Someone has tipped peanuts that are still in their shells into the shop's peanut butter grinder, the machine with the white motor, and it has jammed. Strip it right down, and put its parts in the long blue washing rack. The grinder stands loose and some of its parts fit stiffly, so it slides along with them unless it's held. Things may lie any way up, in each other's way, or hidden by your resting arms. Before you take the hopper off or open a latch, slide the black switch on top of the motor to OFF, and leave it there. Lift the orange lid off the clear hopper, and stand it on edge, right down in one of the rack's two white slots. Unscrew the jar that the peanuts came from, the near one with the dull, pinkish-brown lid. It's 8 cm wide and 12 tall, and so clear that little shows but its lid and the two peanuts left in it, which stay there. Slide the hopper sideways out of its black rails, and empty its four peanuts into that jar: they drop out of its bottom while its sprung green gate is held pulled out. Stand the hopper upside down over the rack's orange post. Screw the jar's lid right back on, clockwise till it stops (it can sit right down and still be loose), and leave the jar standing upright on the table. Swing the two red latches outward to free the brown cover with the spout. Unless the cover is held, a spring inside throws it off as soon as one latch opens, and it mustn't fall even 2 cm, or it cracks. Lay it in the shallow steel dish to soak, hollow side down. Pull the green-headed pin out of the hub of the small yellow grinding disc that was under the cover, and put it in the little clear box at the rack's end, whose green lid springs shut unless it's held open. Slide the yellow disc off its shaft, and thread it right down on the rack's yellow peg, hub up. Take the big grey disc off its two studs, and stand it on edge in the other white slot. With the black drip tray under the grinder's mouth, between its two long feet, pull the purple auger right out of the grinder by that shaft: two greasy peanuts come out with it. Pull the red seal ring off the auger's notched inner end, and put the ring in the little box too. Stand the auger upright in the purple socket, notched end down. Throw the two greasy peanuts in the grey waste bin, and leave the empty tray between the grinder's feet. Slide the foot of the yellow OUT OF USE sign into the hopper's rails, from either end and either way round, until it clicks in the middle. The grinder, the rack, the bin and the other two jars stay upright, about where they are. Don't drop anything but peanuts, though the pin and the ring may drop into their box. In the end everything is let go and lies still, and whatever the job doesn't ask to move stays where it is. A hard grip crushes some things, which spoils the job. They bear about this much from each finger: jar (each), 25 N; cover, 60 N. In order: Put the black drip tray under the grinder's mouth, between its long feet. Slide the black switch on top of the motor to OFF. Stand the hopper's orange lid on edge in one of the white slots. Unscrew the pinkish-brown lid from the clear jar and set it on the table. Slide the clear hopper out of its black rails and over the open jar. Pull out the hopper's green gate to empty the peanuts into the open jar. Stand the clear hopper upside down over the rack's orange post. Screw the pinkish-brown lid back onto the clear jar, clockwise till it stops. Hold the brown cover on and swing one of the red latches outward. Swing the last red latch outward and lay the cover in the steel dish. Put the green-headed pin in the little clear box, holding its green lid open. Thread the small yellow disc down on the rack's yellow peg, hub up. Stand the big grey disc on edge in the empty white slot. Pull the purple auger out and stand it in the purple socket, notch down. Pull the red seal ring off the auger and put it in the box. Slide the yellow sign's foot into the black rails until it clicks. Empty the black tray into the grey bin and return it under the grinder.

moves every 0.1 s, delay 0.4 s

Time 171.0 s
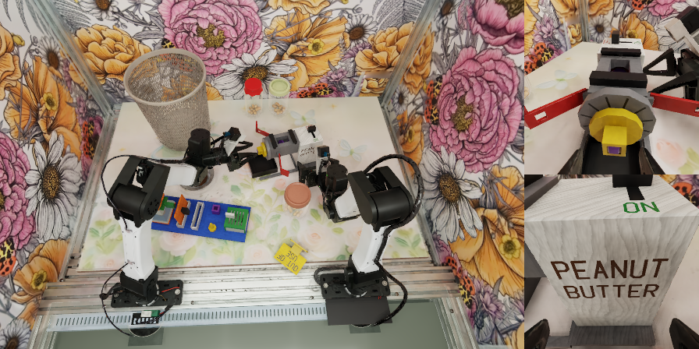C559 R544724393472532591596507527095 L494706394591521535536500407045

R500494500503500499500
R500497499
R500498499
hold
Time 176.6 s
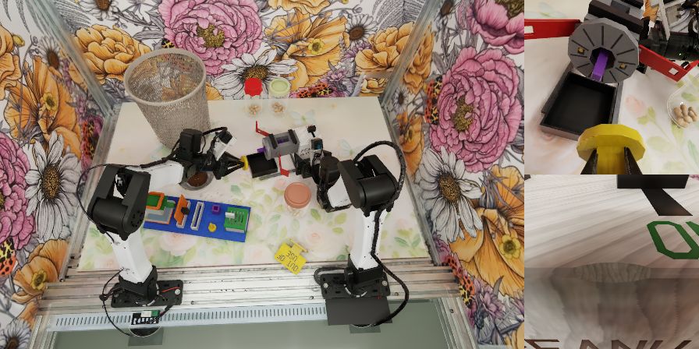C559 R541726404473528592596504527085 L482709381584549525546464419020

L465492451468477528490
L464490450470477529490
L464492448471476530490
L464492447471476531490
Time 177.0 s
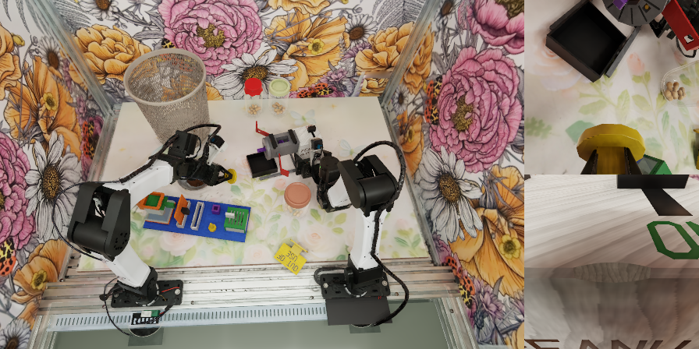C559 R541726404473528592596504527085 L473710370568571519566451444020

L467494448473476532490
L470495449476476532490
L475501454479478530490
L478506459482480529490
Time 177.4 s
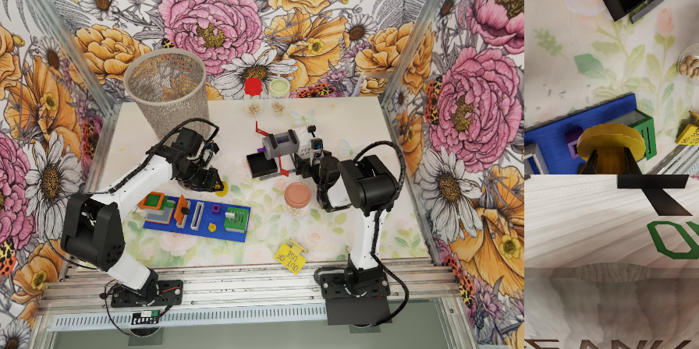C559 R541726404473528592596504527085 L467707357546589506586458472020

L483514469486483526490
L487519475489486522490
L491522485494490516490
L492524491497494510490
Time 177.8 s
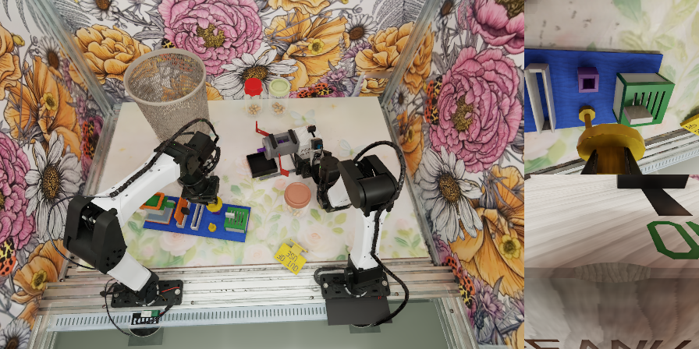C559 R541726404473528592596504527085 L463706343520597489598480499020

L489522492498497508490
L489519493498498506490
L491511495499499505490
L492507496500499505490
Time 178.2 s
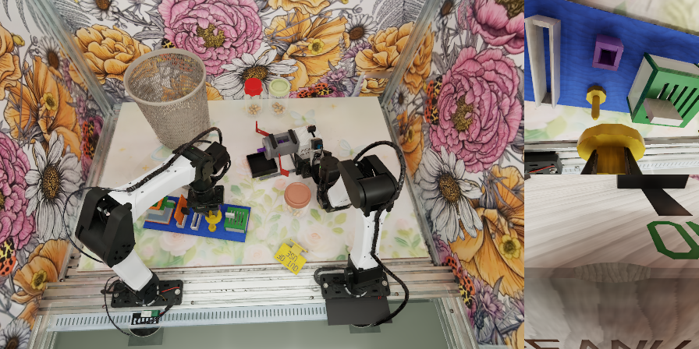C559 R541726404473528592596504527085 L463713337507598481599495509020

L492504497500500505490
L492503496500500505490
L491503496500500505490
L491503495500500505490
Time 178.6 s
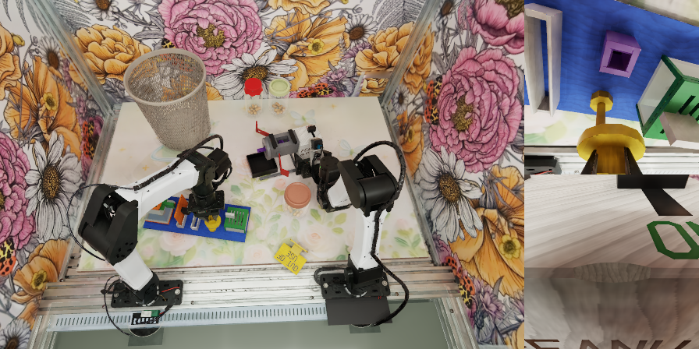C559 R541726404473528592596504527085 L463716337506598479599496510020

L492502496500499504490
L494501497
L497499498
L498498498
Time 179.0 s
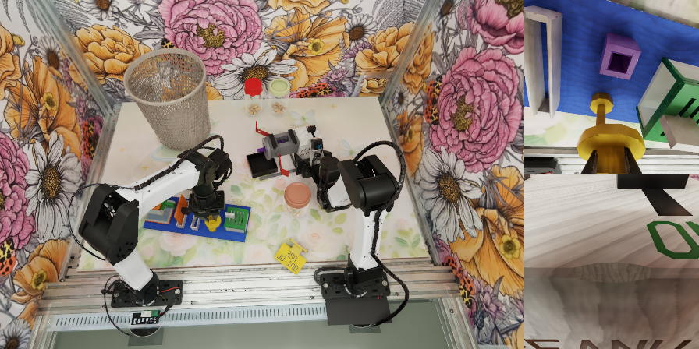C559 R541726404473528592596504527085 L462717337505598479599497510020

L499498499
L499498499
L499498499
L499498499
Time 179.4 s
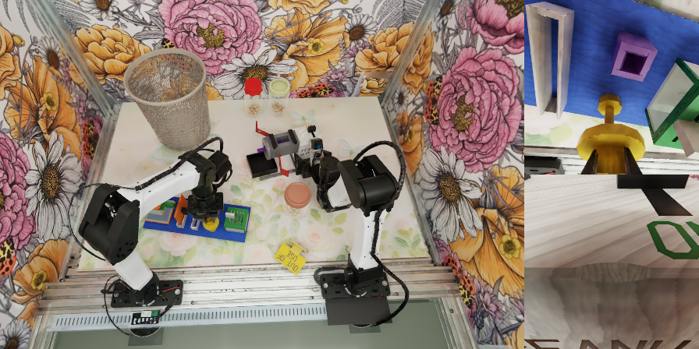C559 R541726404473528592596504527085 L461718336502598479599501511020

L499498499
L500498499
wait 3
L501504501
L502508503501501499490
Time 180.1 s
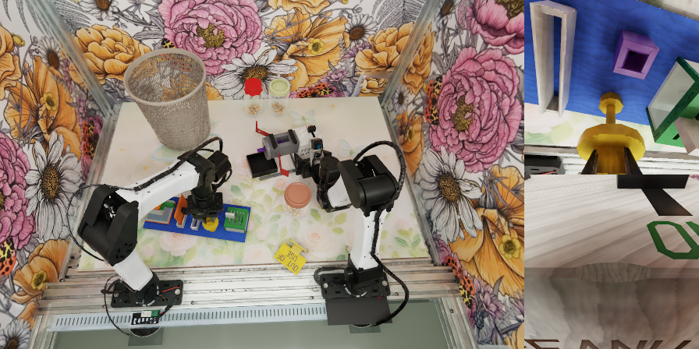C559 R541726404473528592596504527085 L461717336502598480599501511020

L503512503
L505515505
L506520507502500498490
L506524507
L504525504
L502523501499500500490
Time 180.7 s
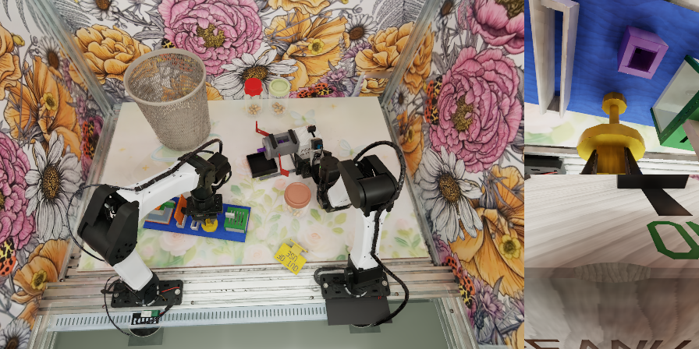C559 R541726404473528592596504527085 L460719335501598479599501511020

L502517501
L502512501
L502509501
L502508501
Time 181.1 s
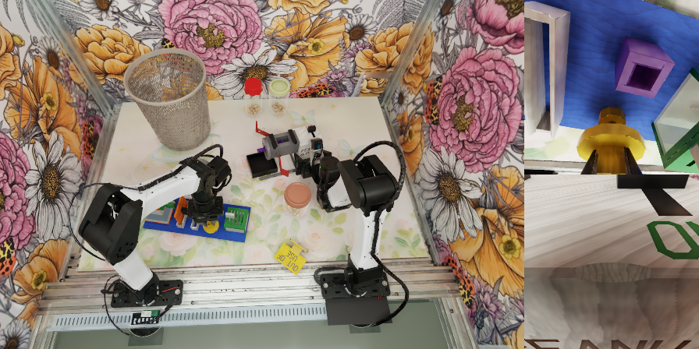C559 R541726404473528592596504527085 L460724335502598481599500511020

L502508501
L502507501
L501504501
hold
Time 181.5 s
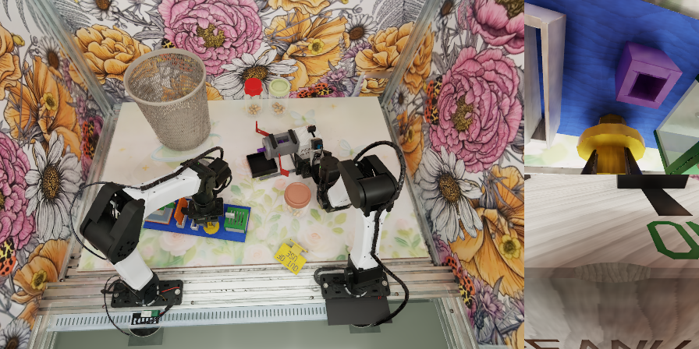C559 R541726404473528592596504527085 L460726335502598481599500511020

hold
hold
L501499501500501500519
L501500501500501500519
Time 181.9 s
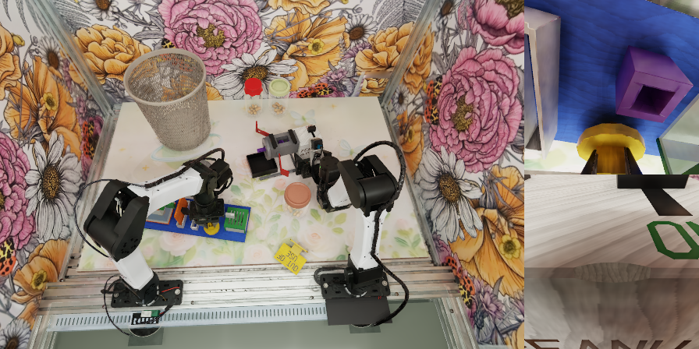C559 R541726404473528592596504527085 L460727335501598479599501511020

L500500501500500500514
L501499501
hold
hold
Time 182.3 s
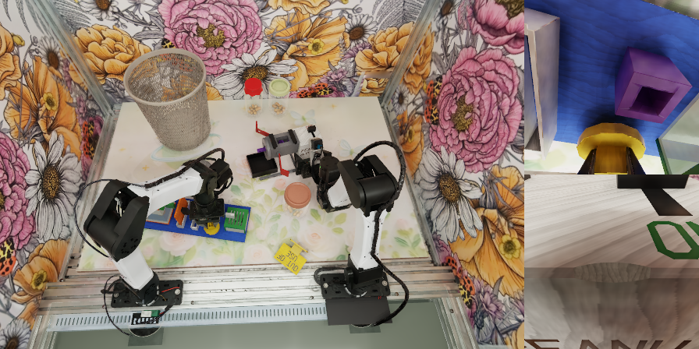C559 R541726404473528592596504527085 L460727335501598479599501511031

L497489498499500501500
L494480496497501502500
L493467498497501503500
L493457499498501503500
L496450507502500504491
L497447512505500506491
L507448529514499511488
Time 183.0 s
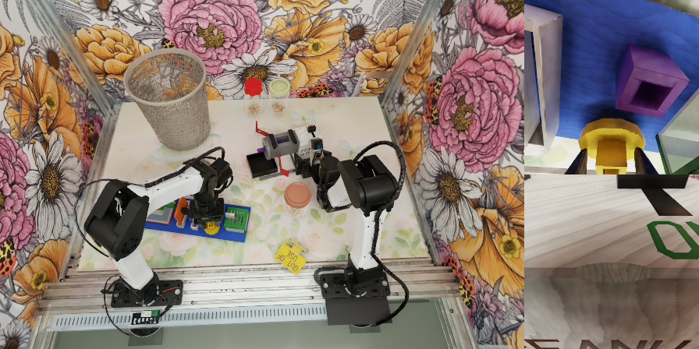C559 R541726404473528592596504527085 L460725335501598478599502511038

L516451541521497516493
L529463552527495520500
L536473557531493521500
L540480559534490519500
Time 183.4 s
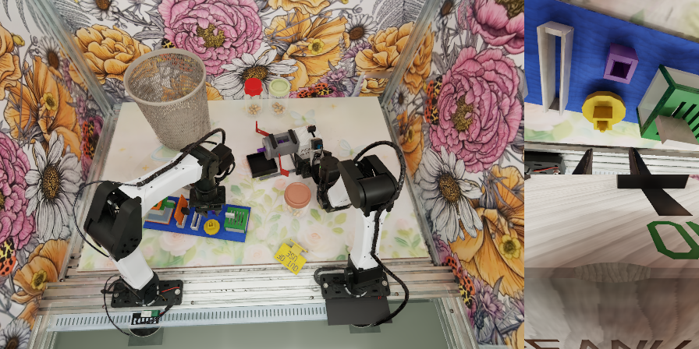C559 R541726404473528592596504527085 L463711341500598483599502510028

L543481561537489515500
L544484556536489509500
L545487551534489504500
L541492541528491499500
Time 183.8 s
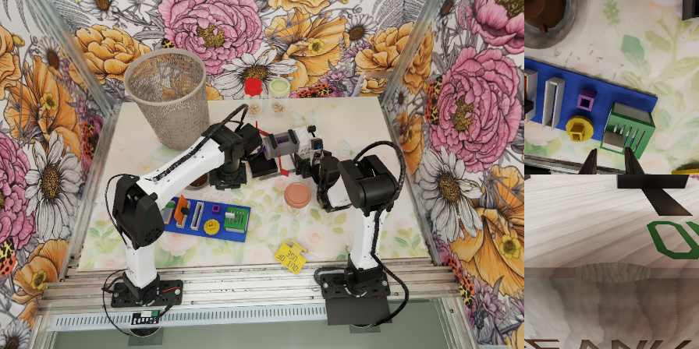C559 R541726404473528592596504527085 L480699360486598513598512513023

L540496535524494496500
L532501527518496496500
L529503525516497495500
L519504520512498496500
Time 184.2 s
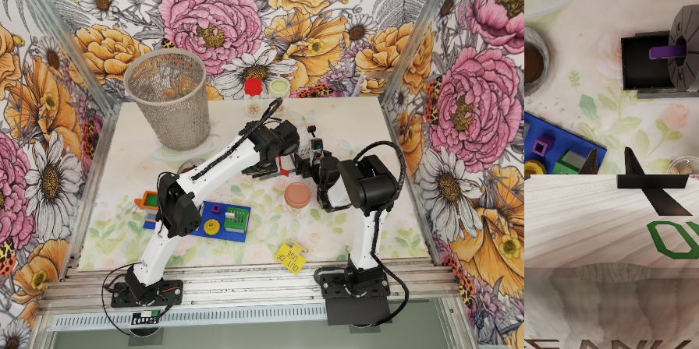C559 R541726404473528592596504527085 L496697374481590539597511523023

L511504516509498498500
L506500512507498499500
L503500509505498500500
L502499507505498500500
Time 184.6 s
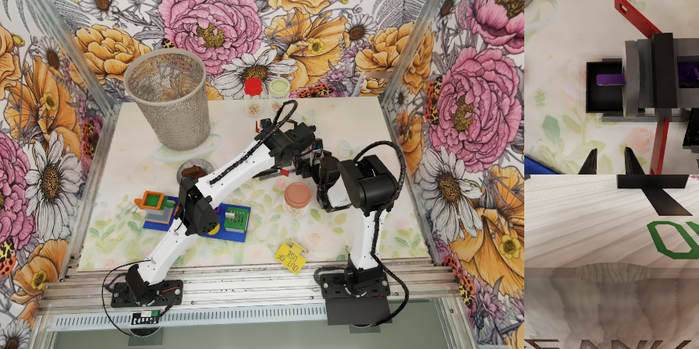C559 R541726404473528592596504527085 L507701382483584551597503526023

L501497506505498500500
L500496506505498500500
L500496505504498501500
L500497504504499501500
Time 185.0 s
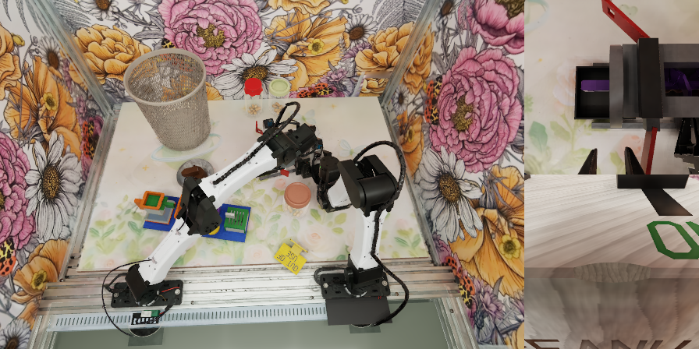C559 R541726404473528592596504527085 L508702383484583553596502526023

L500498503
hold
L500498499
L501497499
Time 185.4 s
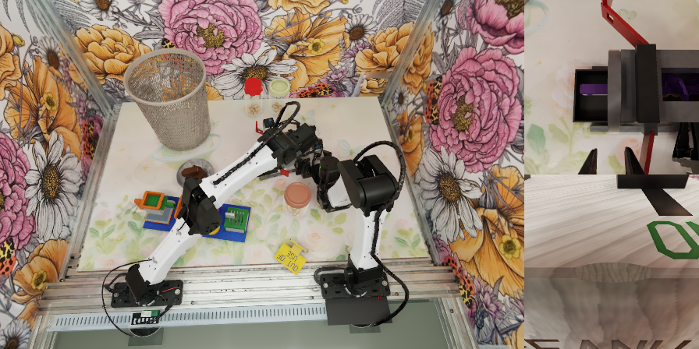C559 R541726404473528592596504527085 L508701384484582555596501527023

L500498499
L500497499
L499496500
L500494500
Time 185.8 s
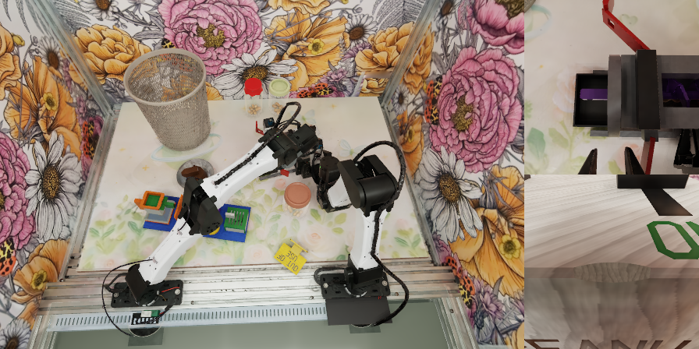C559 R541726404473528592596504527085 L508702385482581556596502528023

L500493500
L500493500
L501497504501500497500
L502500509501500497500
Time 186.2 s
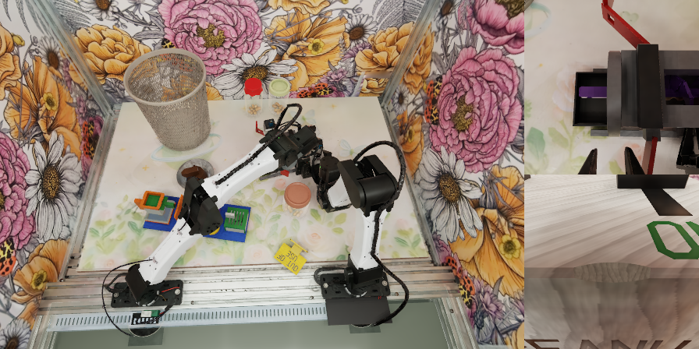C559 R541726404473528592596504527085 L508703385482581556596503528023

L501505511
L500510511
L497514510
L494516509498500501500
L496509507
L499501506
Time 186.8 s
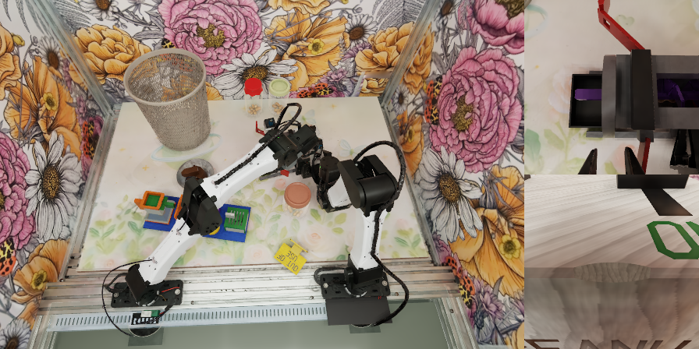C559 R541726404473528592596504527085 L509702386484580557596500528023

L500501504
L499502503
L499502502
L499502502
